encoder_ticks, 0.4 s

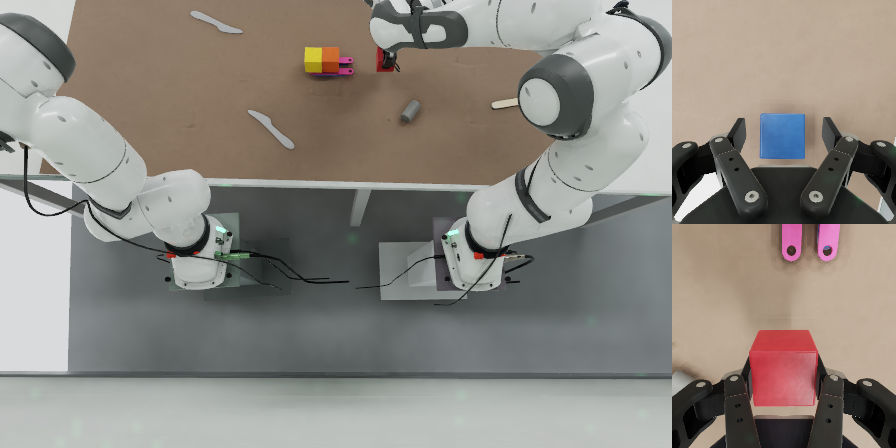R joints 5 8 25 -123 -6 131 -58, 485 -133 88, 0 -1 -100, 100 2 0, 51. L joints 16 10 41 -123 -28 108 150, 305 769 79, 13 -43 -89, -96 -27 -1, 76. Camera -216 12 1028, 22 -1 -97, 1 -100 1
2102,2138,2330,647,1985,3543,1392,51,2232,2156,2511,647,1731,3279,3755,76

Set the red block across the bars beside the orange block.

2165,2255,2332,779,1925,3511,1495,11,2240,2215,2500,649,1700,3316,3786,75
